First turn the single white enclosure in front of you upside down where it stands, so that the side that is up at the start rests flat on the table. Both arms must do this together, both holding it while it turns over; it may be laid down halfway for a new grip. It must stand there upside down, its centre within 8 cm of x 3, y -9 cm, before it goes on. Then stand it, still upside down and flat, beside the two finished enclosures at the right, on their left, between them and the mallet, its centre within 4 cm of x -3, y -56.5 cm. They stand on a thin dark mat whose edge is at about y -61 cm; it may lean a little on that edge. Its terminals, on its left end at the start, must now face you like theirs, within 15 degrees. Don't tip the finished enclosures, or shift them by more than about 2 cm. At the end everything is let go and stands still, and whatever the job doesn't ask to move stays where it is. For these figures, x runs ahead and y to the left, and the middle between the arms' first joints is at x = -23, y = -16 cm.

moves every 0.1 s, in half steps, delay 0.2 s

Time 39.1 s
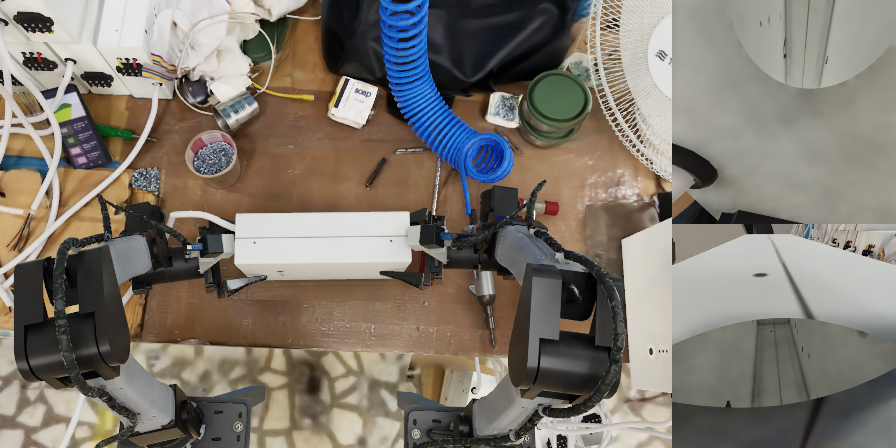C576 R521717296403521510510499599080 L471723295596522517518501402082

R500494496 L503484486506496477500
R500494496 L503486486506496477500
R500494496 L502486482504496478500
R500494498 L503486484504496478500
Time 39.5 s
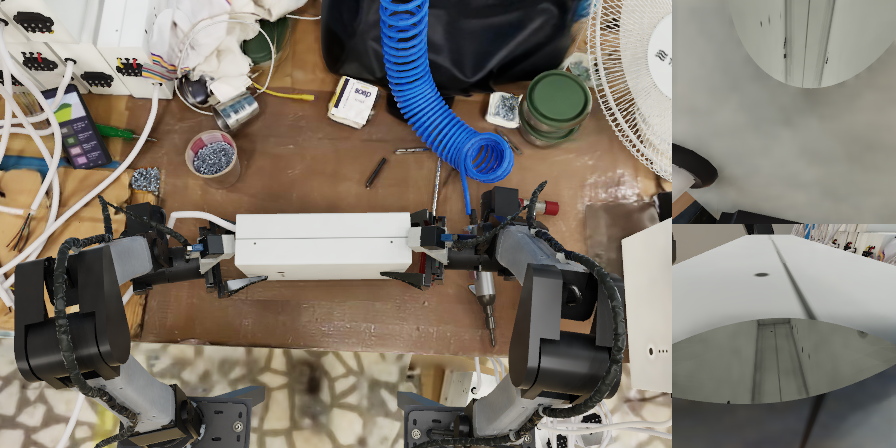C576 R521717296403521510510498599080 L471723295596522517517502402082

R500494498 L503486484504496478500
R500494498 L502486482504496478500
R500494498 L502486482504496478500
R498494498 L502486482504496478500
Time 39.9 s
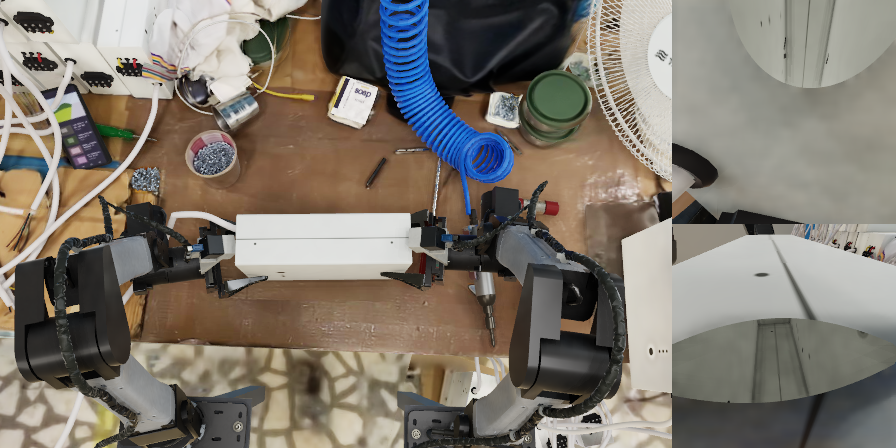C576 R521717296403521510510498599080 L471723295596522517517502402082

R498494500 L502486482504496478500
R500494500 L502486482504496478500
R500494500 L503486484504496478500
R500494500 L503486484504496478500
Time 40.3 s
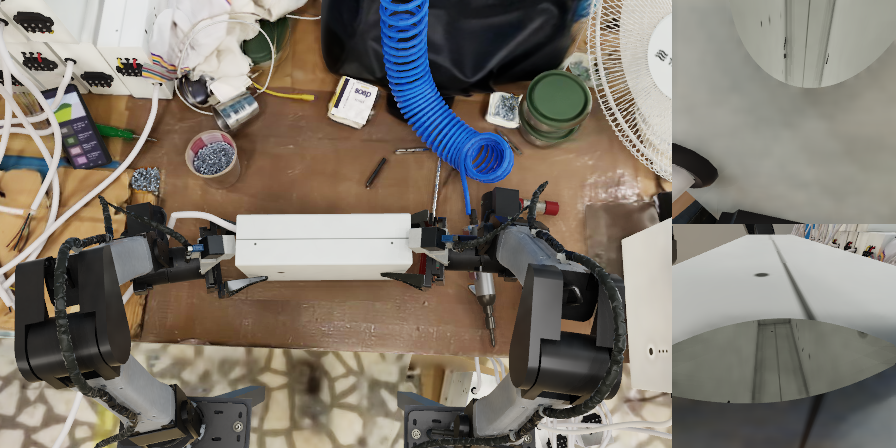C576 R521717296403521510510498599080 L471723295596522517517502402082

R498494500 L503486484504496478500
R498494502 L503486484504496478500
R500498502 L499494492503498490514
R500500504 L498500500500500500512
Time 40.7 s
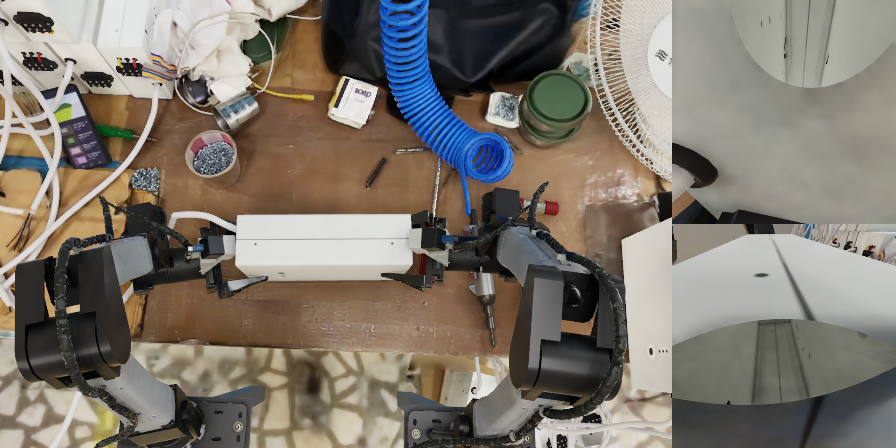C576 R521717295403522510510498599080 L471723295596522517517501401082

R501500506 L490500499500498502509
R499502506502498500506 L482498500500496502500
R499502506 L460502500497490508500
R499504508 L441506495491486515500
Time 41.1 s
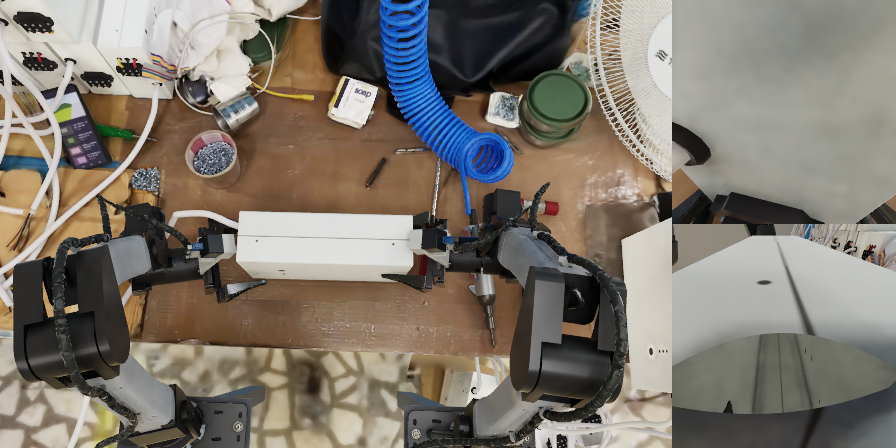C576 R521717295403522510510498599079 L470724295596524517518498402092

R499504510 L432504476486482519500
R499504510 L436504454480482526500
R499504510 L458466433482488528500
R499504510 L477432422485494529500
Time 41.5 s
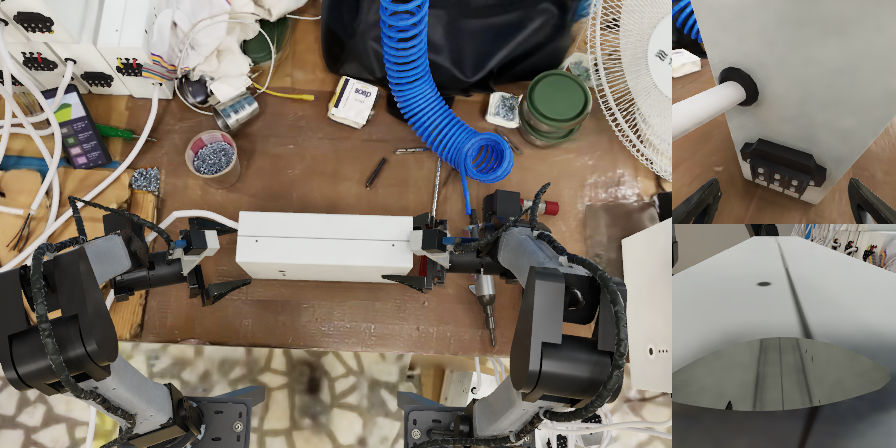C576 R521716295403522510510499599078 L462724294592530523527491404093

R506504520502506502515 L489392443491500531500
R513502531502514502515 L491374463491500529500
R520506542500524498510 L478366484483490530500
R528512550495532494500 L468364497477480530500
